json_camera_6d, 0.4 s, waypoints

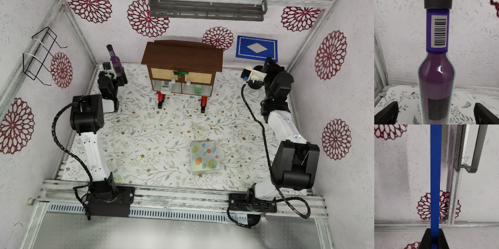R 332 -260 834, 5 -90 44, 0 -44 -90, 7. L -382 -289 1080, -7 -85 52, 100 -5 4, 83. Camera 935, 1 -46 -89
{"right": {"position": [0.332, -0.260, 0.834], "rotation": [-0.999, -0.047, 0.020, 0.003, -0.440, -0.898], "gripper": 0.007}, "left": {"position": [-0.382, -0.289, 1.080], "rotation": [0.008, -0.518, -0.855, 0.998, -0.054, 0.042], "gripper": 0.083}}

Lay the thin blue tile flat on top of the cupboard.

{"right": {"position": [0.261, -0.256, 0.761], "rotation": [-0.996, -0.086, 0.031, 0.013, -0.464, -0.886], "gripper": 0.000}, "left": {"position": [-0.382, -0.289, 1.080], "rotation": [0.008, -0.518, -0.856, 0.998, -0.054, 0.042], "gripper": 0.084}}
